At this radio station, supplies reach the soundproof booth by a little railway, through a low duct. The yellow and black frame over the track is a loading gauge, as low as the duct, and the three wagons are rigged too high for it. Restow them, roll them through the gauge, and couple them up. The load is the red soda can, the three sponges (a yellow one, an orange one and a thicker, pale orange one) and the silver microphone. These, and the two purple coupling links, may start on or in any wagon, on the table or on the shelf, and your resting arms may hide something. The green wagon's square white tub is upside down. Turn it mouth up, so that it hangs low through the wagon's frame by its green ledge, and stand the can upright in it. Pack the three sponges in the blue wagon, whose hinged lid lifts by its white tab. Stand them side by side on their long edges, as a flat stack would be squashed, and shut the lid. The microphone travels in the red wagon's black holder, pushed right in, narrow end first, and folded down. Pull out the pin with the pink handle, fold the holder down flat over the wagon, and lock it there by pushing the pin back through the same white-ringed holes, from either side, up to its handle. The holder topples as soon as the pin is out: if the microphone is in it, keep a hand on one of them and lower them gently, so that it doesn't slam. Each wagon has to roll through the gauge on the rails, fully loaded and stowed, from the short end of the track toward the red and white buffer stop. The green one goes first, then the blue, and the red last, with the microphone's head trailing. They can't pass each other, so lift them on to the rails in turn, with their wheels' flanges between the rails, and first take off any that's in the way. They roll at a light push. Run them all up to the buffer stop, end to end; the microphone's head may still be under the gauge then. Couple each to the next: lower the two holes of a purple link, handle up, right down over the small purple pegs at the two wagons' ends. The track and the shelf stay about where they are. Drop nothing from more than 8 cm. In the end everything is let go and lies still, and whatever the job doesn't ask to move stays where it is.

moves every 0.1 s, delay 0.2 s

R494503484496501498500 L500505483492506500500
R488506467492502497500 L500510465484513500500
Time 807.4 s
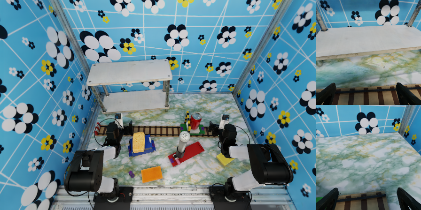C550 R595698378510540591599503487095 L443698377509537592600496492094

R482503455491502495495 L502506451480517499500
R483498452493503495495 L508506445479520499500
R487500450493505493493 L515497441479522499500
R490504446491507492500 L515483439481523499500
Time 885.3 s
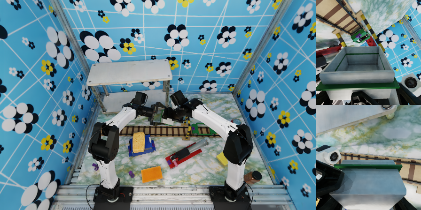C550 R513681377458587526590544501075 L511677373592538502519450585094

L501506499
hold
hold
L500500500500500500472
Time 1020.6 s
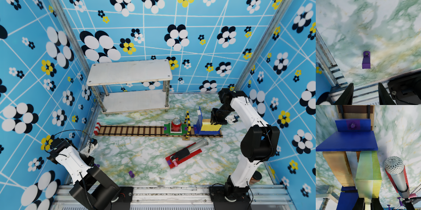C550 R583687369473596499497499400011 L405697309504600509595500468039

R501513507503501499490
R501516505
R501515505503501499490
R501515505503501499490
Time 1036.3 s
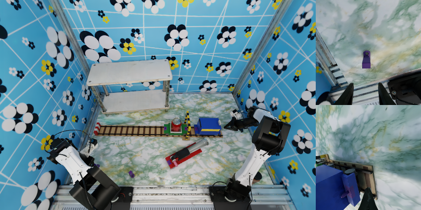C550 R611711378440578518576563481000 L405698309503600509595500468039

R495500493496500503500
R497500496
hold
hold
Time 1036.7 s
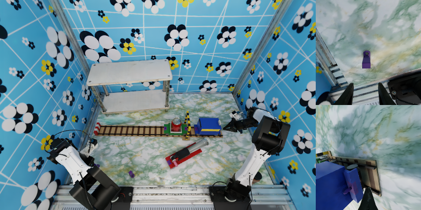C550 R609711376437576514573565478000 L405698309503600509595500468039

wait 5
R494500503
R487500504502499501500
R481500505
R478498506502499502500
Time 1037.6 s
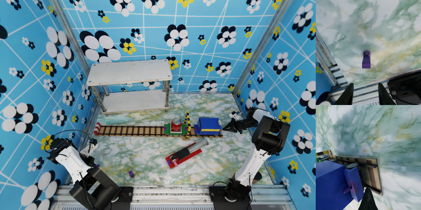C550 R608711375436576513573565478000 L405698309503600509595500468039

R473495508503499502500
R468492508504498503500
R461491507504498503500
R459488508505497503500
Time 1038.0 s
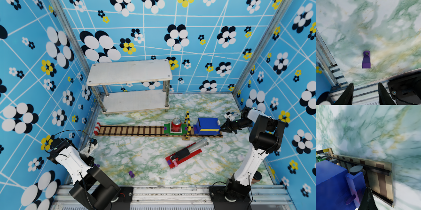C550 R599714375433574509572567480000 L405698309503600509595500468039

R459485510506497503500
R459484511507498504500
R458485510506498504500
R457484510506498505500
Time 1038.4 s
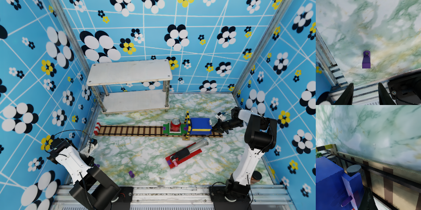C550 R585715375431572504571569484000 L405698309503600509595500468039

R457484510506498505500
R457484510506498505500
R457484510506498505500
R457484509506497506500
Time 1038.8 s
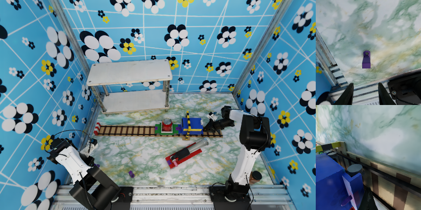C550 R571715375428570500569571488000 L405698309503600509595500468039

R461484508506497506500
R464484508506497505500
R471485508506498505500
R476486508505499504500
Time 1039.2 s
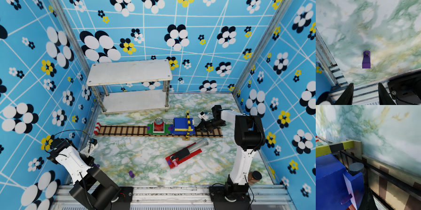C550 R558714375426567496567574493000 L405698309503600509595500468039

R479487508505500504500
R481488507505499503500
R486489506505500503500
R491489506505500503500
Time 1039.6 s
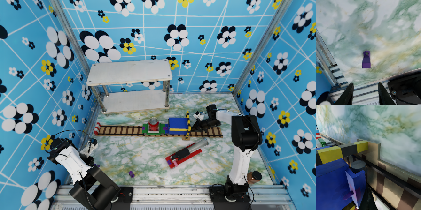C550 R551714375425566495566575495000 L405698309503600509595500468039

R496489507504501502500
R498490506504501502500
R498490506504501502500
R498490507504501502500
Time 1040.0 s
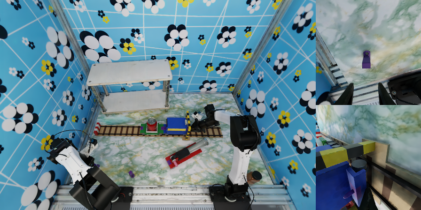C550 R550714375424565494565576495000 L405698309503600509595500468039

R498490506504501502500
R498491505504500501500
R499492504503500501500
R499494502
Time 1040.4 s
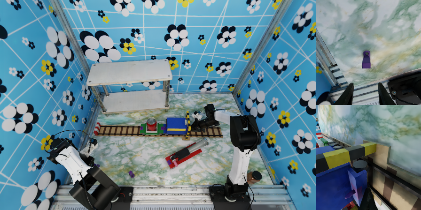C550 R549712376424564496564576496000 L405698309503600509595500468039

R500498501
hold
hold
R516494485500492498514
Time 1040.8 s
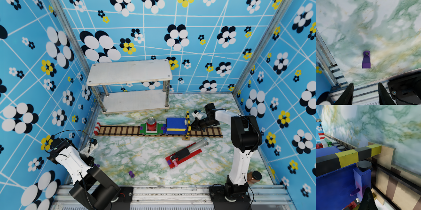C550 R549711376423564497564577497000 L405698309503600509595500468039

R531489470499485497506
R541476475507476496507
R546466485514470495500
R538466488520464494514
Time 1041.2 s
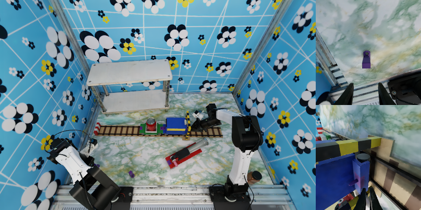C550 R555708373424564491564577504006 L405698309503600509595500468039

R531475481520459492511
R524489471517457490517
R521495469517456488511
R517500469517455487517
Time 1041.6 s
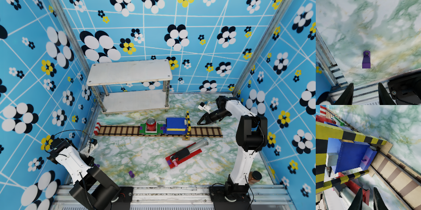C550 R563693374431571488559565547025 L405698309503600509595500468039

R514500469519455487512
R506499468520455487517
R502496466521456487511
R497500464521458487515
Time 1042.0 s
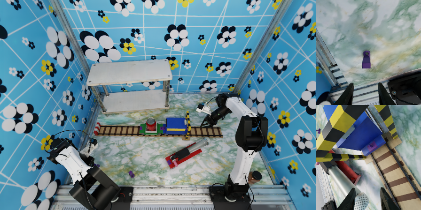C550 R565691367445581481539545580047 L405698309503600509595500468039

R495506466520460486510
R490514467521461486516
R485517469522461485512
R478521462521463486517
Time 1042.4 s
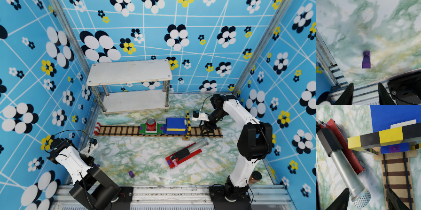C550 R559689355460590483505521598067 L405698309503600509595500468039

R472522459520464487511
R476523459514470489511
R480523465510476490506
R488519479504484493500
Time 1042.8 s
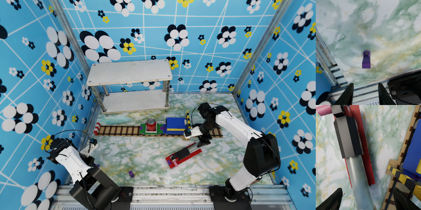C550 R549694338474596489469502595085 L405698309503600509595500468039

R501514494503493493500
R509509504502499494500
R511508503501500494500
R511508501500500494500
